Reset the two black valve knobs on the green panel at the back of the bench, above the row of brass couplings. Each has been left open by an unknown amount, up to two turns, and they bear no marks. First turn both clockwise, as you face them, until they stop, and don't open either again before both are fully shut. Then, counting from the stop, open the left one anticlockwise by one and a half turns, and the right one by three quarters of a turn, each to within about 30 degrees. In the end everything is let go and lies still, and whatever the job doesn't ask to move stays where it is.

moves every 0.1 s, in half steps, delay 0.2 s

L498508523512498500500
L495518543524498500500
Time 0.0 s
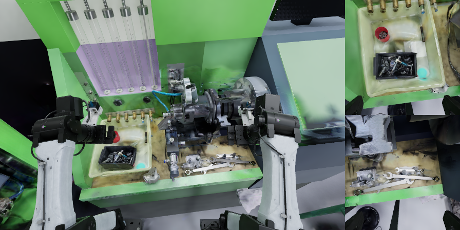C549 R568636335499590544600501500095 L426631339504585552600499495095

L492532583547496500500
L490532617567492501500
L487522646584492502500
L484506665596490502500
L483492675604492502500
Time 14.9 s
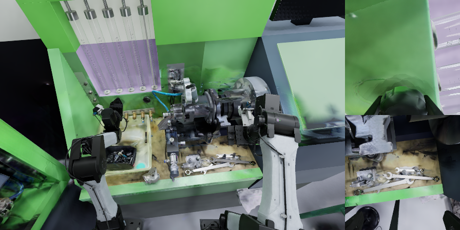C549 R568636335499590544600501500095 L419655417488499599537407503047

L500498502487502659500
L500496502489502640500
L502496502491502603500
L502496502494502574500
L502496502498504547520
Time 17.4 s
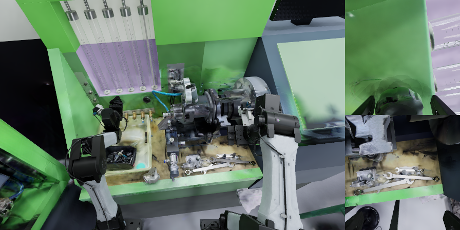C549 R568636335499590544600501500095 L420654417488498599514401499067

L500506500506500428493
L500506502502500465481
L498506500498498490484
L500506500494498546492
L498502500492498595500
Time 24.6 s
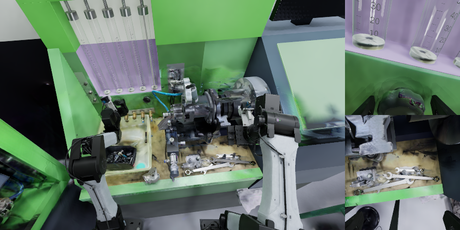C549 R568636335499590544600501500095 L418656417492498600594466507067

L500500500520500296500
L500500500521500289500
L500500500518500318500
L500500500514500345500
L502500500510500391492
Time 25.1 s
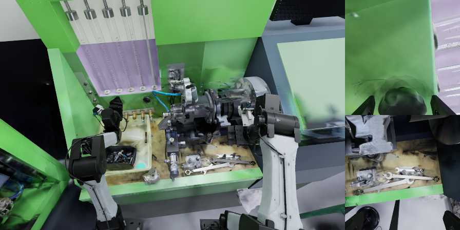C549 R568636335499590544600501500095 L420655417488499599514401500067

L502500502506500428492
L502500500502500465481
L502500500500500490485
L502500502496500545492
L502500502490500595500
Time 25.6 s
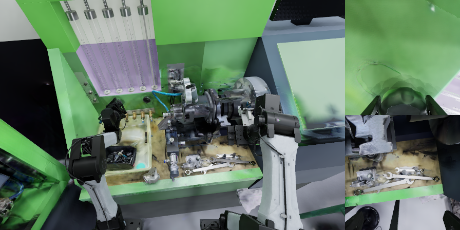C549 R568636335499590544600501500095 L420654417486500599461408495050

L502500500486500634500
L502500500486500655500
L500498500484500665500
L500498500485500671500
L502498502483500673500
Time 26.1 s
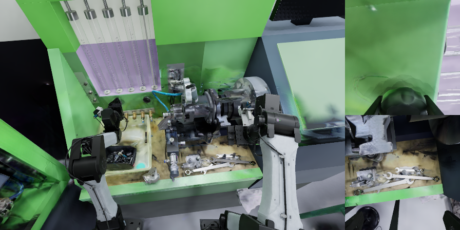C549 R568636335499590544600501500095 L419655417488499599519402501048

L502498502483500675500
L502496502486500657500
L502496502487502636500
L502496502491502599500
L504496501494502570500
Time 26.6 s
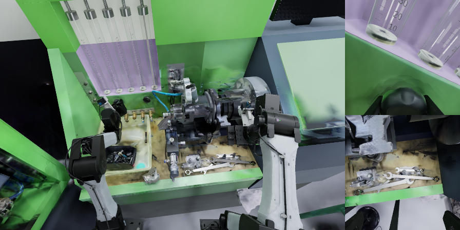C549 R568636335499590544600501500095 L418656417491498600592461508048

L504496501497502543520
L504496501498502527520
L502496502499502516512
L502496500499500508500
hold
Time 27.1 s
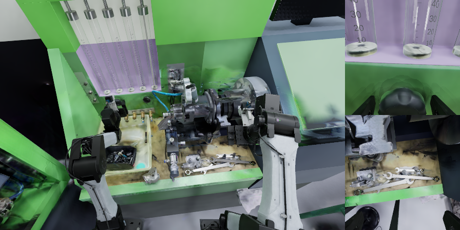C549 R568636335499590544600501500095 L417656417493499600600497507067

hold
hold
hold
hold
hold
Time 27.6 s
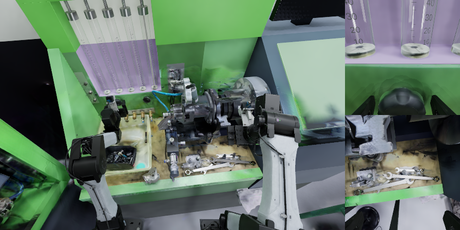C549 R568636335499590544600501500095 L417656417493499600600500507067

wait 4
L500498500504500463500
L500498500507500424500
L500498500513500374500
L500498500517500339500
L500500500519500316500
L500498500519500304500
L500500500520500298500
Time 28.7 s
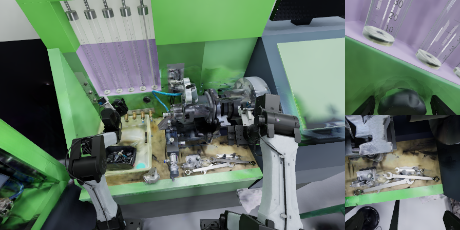C549 R568636335499590544600501500095 L418656417491498600584447506067

L498500500521500291500
L498500500518500320500
L498500500515500349500
L500500500510500395493
L500500500507500432493
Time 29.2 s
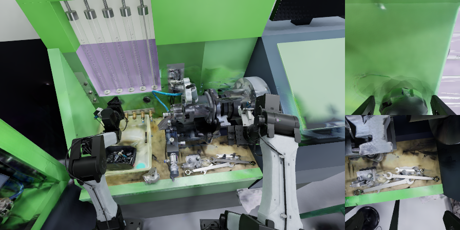C549 R568636335499590544600501500095 L420655417487499599492400498067

L500500500502500467481
L500500500501500492484
L500498500496500547492
L500500500490500597500
L500500500487500636500
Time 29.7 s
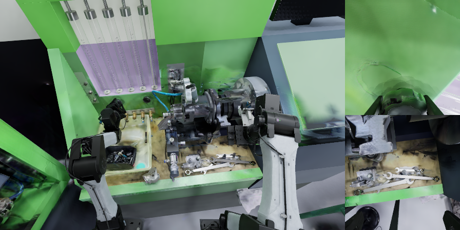C549 R568636335499590544600501500095 L420654417486501599462408495047

L500500500486500657500
L502500500484500669500
L502498500483500675500
L500500500484500679500
L500500500482500682500
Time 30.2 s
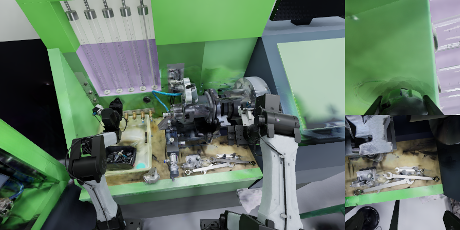C549 R568636335499590544600501500095 L419655417488498599535406503047

L500498500485502663500
L502498500488502644500
L500498500492502607500
L502496500495502578500
L504496499497502551520
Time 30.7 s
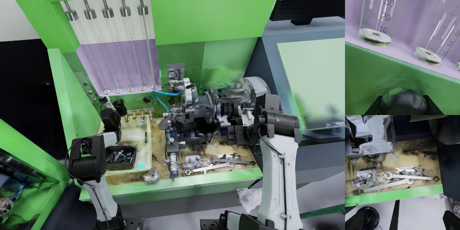C549 R568636335499590544600501500095 L417656417491499600595471508047

L504496499500502535520
L504494499501502520512
L502494500502502512500
L502496500501502506500
L502494500
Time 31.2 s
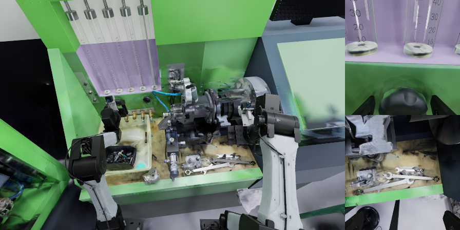C549 R568636335499590544600501500095 L417656417492500600600497508067

L504496499
L504496499
L502496500
hold
hold
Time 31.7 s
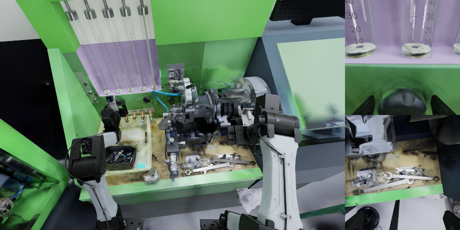C549 R568636335499590544600501500095 L417656417493499600600500507067

hold
hold
L500492490500500500509
L501486480500500500509
L504484463500500500505
L505486446
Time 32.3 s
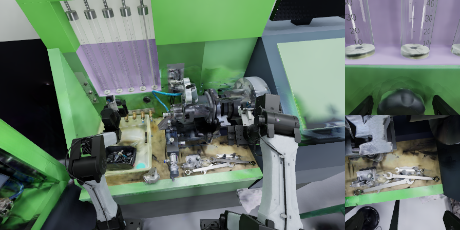C549 R568636335499590544600501500095 L417655417493499600600500507073

L519500446
L533508454
L562518471
L589524485
L611524495
